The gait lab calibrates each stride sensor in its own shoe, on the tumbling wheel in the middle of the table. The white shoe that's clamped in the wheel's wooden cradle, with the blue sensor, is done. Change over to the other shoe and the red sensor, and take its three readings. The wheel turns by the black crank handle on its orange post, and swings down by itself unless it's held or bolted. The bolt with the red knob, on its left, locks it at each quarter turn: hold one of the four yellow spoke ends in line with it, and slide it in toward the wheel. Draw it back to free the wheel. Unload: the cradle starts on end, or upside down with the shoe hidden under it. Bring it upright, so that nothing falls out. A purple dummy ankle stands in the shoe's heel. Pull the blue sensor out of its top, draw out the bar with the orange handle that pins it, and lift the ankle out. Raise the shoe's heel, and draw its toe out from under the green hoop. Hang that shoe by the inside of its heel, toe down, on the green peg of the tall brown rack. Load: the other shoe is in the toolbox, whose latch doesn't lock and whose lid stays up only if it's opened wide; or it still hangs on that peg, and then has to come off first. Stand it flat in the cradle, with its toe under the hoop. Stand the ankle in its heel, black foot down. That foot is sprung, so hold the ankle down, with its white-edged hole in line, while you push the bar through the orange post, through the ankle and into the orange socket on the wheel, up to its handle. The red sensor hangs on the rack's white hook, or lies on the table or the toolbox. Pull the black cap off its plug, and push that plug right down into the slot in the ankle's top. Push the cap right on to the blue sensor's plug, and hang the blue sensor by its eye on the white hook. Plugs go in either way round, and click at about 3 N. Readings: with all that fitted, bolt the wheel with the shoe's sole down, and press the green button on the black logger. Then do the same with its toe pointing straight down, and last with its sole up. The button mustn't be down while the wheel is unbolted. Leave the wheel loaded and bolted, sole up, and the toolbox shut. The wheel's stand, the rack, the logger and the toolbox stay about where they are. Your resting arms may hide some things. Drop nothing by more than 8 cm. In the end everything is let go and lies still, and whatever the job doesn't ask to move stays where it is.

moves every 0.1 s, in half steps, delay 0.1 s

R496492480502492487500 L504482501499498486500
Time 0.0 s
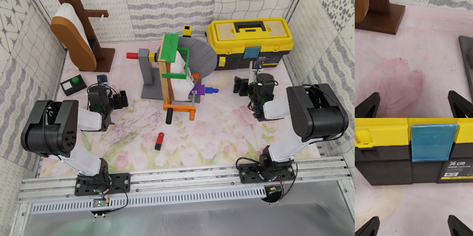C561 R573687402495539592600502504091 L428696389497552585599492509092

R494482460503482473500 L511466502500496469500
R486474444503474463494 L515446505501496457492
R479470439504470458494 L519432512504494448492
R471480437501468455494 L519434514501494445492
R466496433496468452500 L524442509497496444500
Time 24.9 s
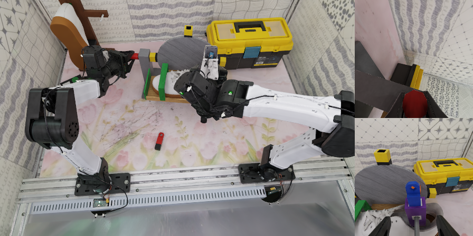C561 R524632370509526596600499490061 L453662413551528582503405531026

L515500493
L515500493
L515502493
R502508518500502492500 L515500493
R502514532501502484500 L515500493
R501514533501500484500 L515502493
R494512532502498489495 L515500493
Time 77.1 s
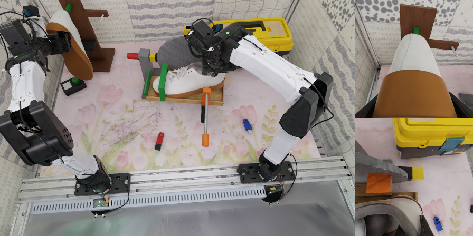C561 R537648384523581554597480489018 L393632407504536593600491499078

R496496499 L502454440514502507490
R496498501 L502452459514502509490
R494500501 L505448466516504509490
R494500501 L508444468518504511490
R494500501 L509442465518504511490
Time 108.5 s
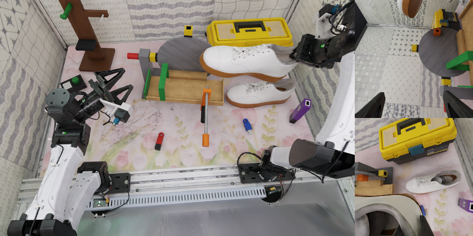C561 R587620367487578561596524490019 L461629356575494565510600498077

R564524495481504455490 L510492518452500485493
R559530500479504455490 L510494518452500485500
R541542502480506463490 L508496517452498485494
R527548503486506470490 L509496513456498486500
R518538498492510479490 L507492507467500490500
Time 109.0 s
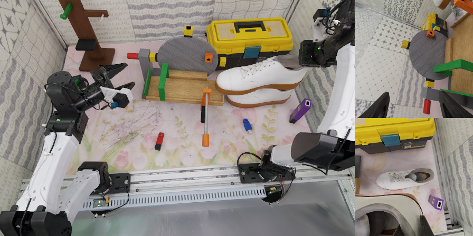C561 R597629369507586550600495493019 L462630361575509565518593467066

R515510495500512488490 L507490507467500490500
R515486493507514493490 L510488508463500489500
R511480492509514496490 L512486508459500488494
R508482488508512498490 L514486507456500486494
R505482487506512501490 L511490506454500487500
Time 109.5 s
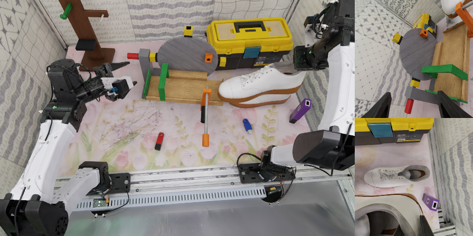C561 R598634371514588546599487494019 L464632364576522562524578443061

R503484485507512503490 L513492502454500487500
R503486485507512503490 L512488500454500487500
R502488487504510501490 L516490499454500487500
R502494491500506502490 L516490497452500487500
R504500497 L518490496452502487500
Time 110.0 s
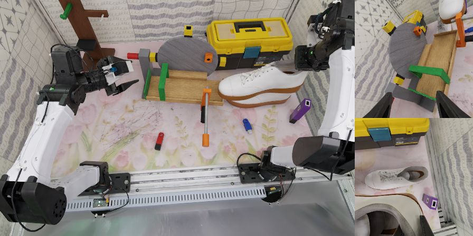C561 R598632369516586548599488490019 L465633366576535554531554421060

L515490495452502487500
L517490492454502487500
R501498504 L520488488454502487500
R501500504 L522486485454504485500
L522484485452504485500
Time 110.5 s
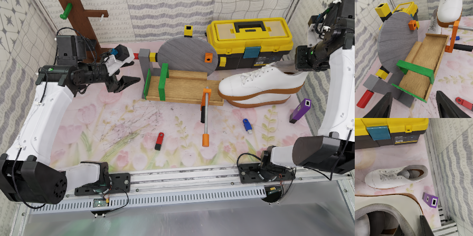C561 R598632369516587547599488489018 L466635367576547544537524410060

L522484485452504483500
L519484484467504486500
L519482482483506489500
L517480482494508491500
L516474489502508491500
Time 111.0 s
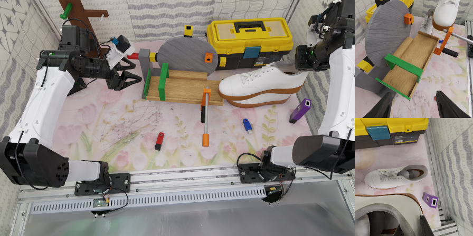C561 R599632369516587547599488489018 L467636366578554533540499408060

L515472493507508493500
L516472497509508492500
L512474498507508494500
L508482500505506495500
L504490501
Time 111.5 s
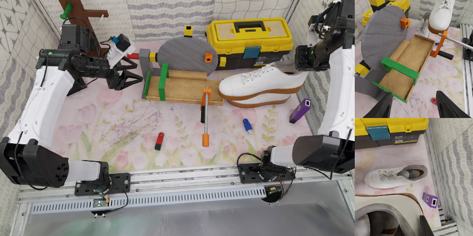C561 R599632369516587547599488489018 L468633365580551531537498407060

hold
L500506502
L498506502
L498504502
L498504500
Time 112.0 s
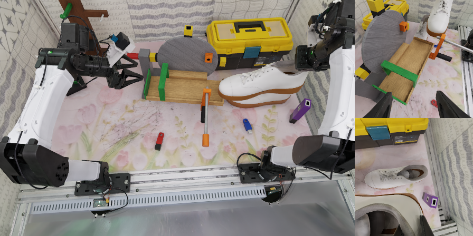C561 R599632369516587547599488489018 L469632365581550530536498407060

hold
hold
R481510506502508500490
R461522510504516499490
R447532513504524499490
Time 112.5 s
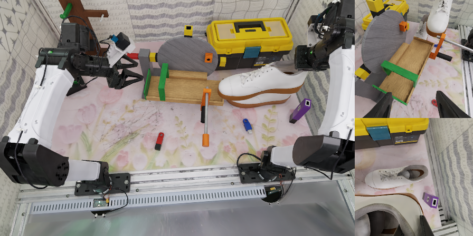C561 R597632369516587547599488489018 L469632365581550530536499407060

R449538510504534499490
R457532509507536496490
R459526510509532494490
R457524511509528494490
R453522512509522494490
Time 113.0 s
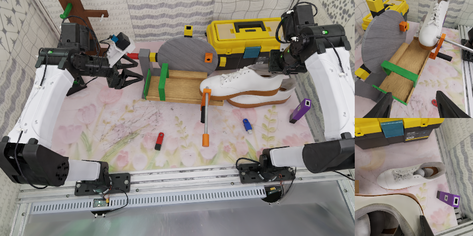C561 R582639371518587545598489483018 L469632365581550530536499407060

R476518511507520493490
R478520513507518493490
R482516512506518491490
R478516511506514491490
R486514509507512493490
